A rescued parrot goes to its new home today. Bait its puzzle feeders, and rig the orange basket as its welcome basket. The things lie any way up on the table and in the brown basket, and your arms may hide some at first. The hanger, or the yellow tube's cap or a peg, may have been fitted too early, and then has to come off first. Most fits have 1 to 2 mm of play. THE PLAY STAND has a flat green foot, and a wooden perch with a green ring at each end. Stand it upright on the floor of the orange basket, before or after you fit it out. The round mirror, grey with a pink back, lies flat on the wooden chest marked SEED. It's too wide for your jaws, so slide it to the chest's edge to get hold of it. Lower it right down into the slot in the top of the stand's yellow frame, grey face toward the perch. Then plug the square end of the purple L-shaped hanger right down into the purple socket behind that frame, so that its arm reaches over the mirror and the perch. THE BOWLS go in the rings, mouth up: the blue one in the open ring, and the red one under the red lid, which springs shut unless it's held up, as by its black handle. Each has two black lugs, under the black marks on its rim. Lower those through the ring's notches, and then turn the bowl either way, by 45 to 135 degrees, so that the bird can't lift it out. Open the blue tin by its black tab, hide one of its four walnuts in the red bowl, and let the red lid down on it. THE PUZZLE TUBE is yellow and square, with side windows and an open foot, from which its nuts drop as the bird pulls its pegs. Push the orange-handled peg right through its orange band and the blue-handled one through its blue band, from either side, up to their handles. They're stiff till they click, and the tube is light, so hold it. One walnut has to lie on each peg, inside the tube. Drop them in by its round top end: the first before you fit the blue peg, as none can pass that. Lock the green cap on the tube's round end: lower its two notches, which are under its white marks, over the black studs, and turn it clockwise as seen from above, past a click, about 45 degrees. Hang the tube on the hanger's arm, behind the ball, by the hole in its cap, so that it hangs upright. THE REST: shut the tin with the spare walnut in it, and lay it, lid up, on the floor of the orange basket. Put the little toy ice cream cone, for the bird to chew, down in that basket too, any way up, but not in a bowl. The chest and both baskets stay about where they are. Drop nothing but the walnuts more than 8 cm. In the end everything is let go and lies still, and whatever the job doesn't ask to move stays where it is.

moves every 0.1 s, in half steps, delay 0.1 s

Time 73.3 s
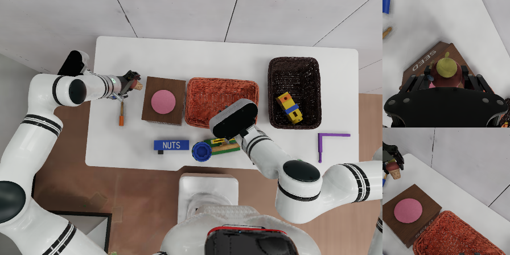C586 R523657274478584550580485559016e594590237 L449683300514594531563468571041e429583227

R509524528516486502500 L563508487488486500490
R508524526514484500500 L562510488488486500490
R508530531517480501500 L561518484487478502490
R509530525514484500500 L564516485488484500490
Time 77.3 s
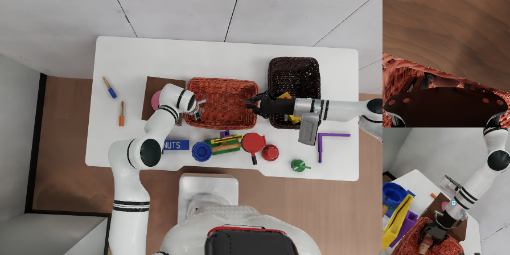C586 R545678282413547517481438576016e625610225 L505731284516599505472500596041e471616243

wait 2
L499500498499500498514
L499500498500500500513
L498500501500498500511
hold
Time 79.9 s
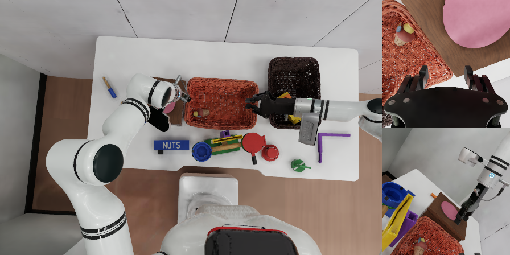C586 R545678283413547517481438576016e625610225 L488701297514596524417498555053e460585241

L456496524505464497500
L459494525505464497500
L462494522505468497500
L478496517503480498500
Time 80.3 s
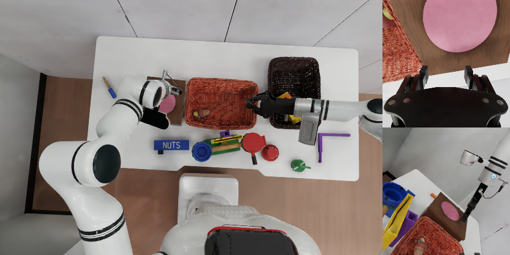C586 R545678283413547517481438576016e625610225 L479700302509595529405499531053e460584241

L480500513503482498500
L480500513503480498500
L482502509502482499500
L493508507502490499500
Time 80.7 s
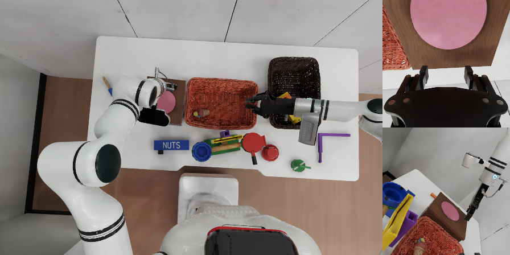C586 R545678283413547517481438576016e625610225 L474700304506594532401500517053e460584241

L497512507
L497516502500496500500
L496516501
L497516502500496500500
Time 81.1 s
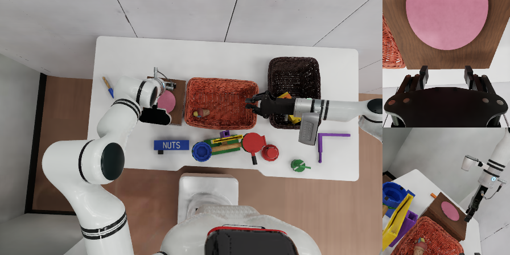C586 R545678283413547517481438576016e625610225 L473702305505594533401500513053e461586241

L496514501
L497508499
hold
hold
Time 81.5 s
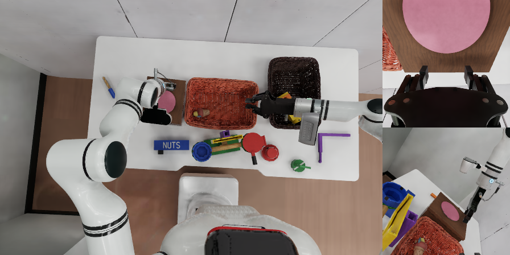C586 R545678283413547517481438576016e625610225 L473704306504594533401500512053e461587242

hold
L500508500500498500478
L499514498500498500478
L499522496500500500486
L499526496
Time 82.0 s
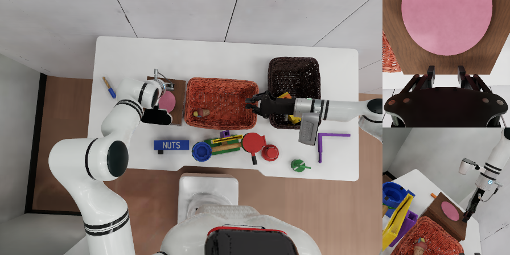C586 R545678283413547517481438576016e625610225 L473706305504594534401500511032e462588242

L499522496
L499516498
L498508497
L499504491
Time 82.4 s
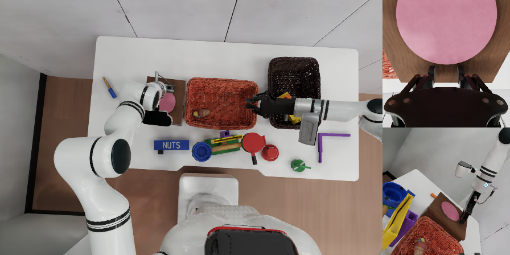C586 R545678283413547517481438576016e625610225 L473709305504594534401500511031e462591243

L499502479
L499498472
L497498466
L497498466
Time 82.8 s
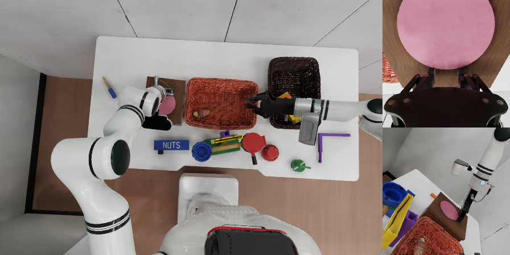C586 R545678283413547517481438576016e625610225 L472710301504594534401500511031e462589242

L497498466
L497498466
L496498469
L498498475
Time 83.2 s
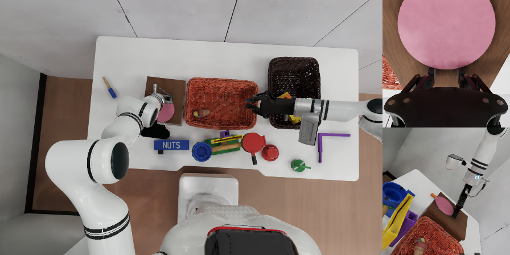C586 R545678283413547517481438576016e625610225 L471710295504594534401500511031e463585241

L499498479
L501498487
L501498490
L500498488
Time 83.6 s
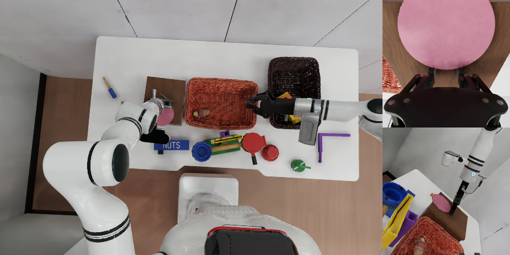C586 R545678283413547517481438576016e625610225 L471710291504594534401500512031e464583241

L500498486
L499498484
L500498488
L499498496
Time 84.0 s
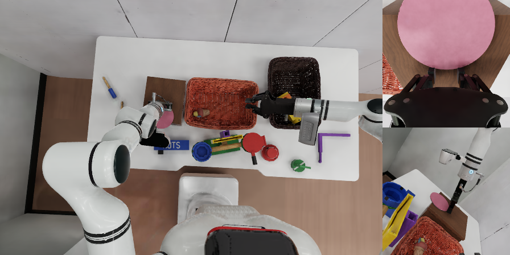C586 R545678283413547517481438576016e625610225 L471710288504594534401500512031e464582241

hold
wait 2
L501488502
L501478504
L499462503503496498500
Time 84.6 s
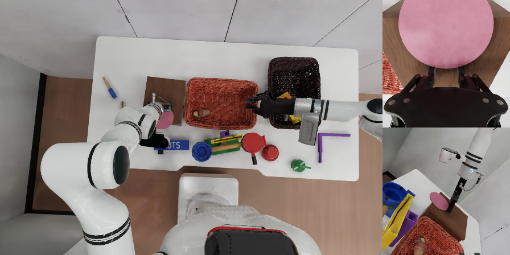C586 R545678283413547517481438576016e625610225 L470709288504594533401500511031e464581240

L499452498506496494500
L495460484507490486500
L491470475510484479500
L485484459512482475500
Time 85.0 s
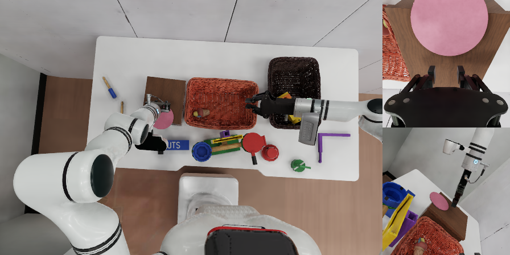C586 R545678283413547517481438576016e625610225 L470701286509592537400507506031e459575236

L484490458516480473500
L481496453515478471500
L481498453513478472500
L478500452513478472500
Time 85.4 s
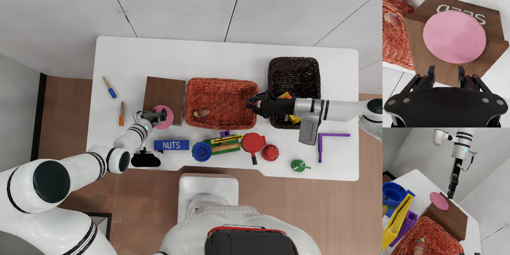C586 R545678283413547517481438576016e625610225 L468699278520585549403526495031e443576232

L482500450513480472500
L482504450512480471500
L484506450512480471500
L485508452513480472500
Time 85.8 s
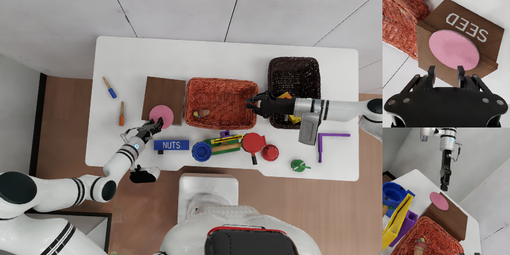C586 R545678283413547517481438576016e625610225 L466698269530574560412546487031e425587225

L490510452515480471500
L497514454515480471500
L498518456513480472500
L504516462513480472500
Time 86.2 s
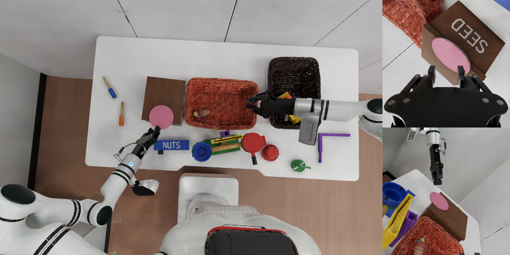C586 R545678283413547517481438576016e625610225 L465699261534560572425564482031e415603216

L504516466515480471500
L507516471515480471500
L509518473515482471500
L509516477515482471500
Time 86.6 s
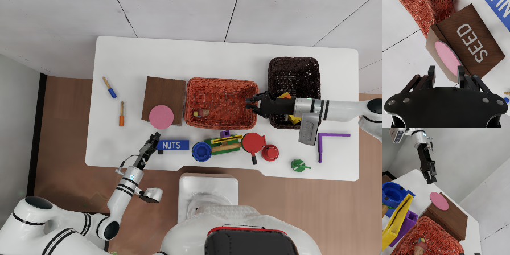C586 R545678283413547517481438576016e625610225 L466702256534544583442579481031e412622206

L509518480516480473500
L509516485516480473500
L512516485516480473500
L510516489517478475500
